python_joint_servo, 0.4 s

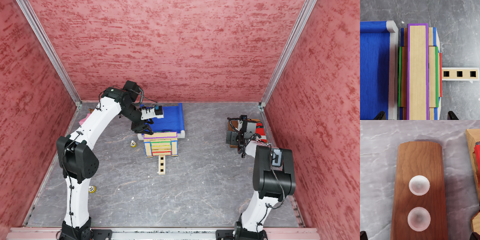R joints -8 105 56 4 -2 -2, 460 -364 52, 70 -6 -71, -9 -100 0, 92. L joints -20 123 125 -77 29 62, 408 68 191, 4 -52 -85, -100 -6 -1, 56. Camera -126 -62 893, 64 0 -77, 0 -100 0
right.servo_j([-0.138, 1.834, 0.972, 0.070, -0.035, -0.037])
right.gripper.move(0.092)
left.servo_j([-0.350, 2.152, 2.186, -1.345, 0.506, 1.090])
left.gripper.move(0.056)

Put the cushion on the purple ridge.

right.servo_j([-0.138, 1.917, 1.023, 0.109, -0.034, -0.036])
right.gripper.move(0.093)
left.gripper.move(0.057)
